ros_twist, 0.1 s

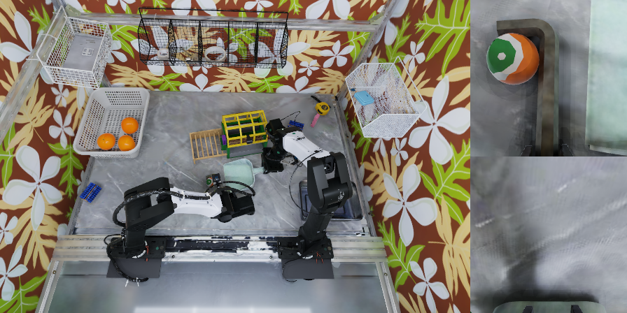R 304 -168 51, -4 24 -97, -99 -16 0, 24. L 196 11 21, 61 12 -78, 22 -97 2, 16. Camera -161 -26 981, 49 -2 -87, 0 -100 2

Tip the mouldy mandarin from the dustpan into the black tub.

right_twist: {linear: {x: 0.004, y: 0.002, z: -0.003}, angular: {x: 0.00, y: 0.00, z: 0.00}}
right_gripper: {position: 0.000}
left_twist: {linear: {x: -0.021, y: -0.006, z: 0.000}, angular: {x: 0.01, y: -0.05, z: 0.01}}
left_gripper: {position: 0.000}
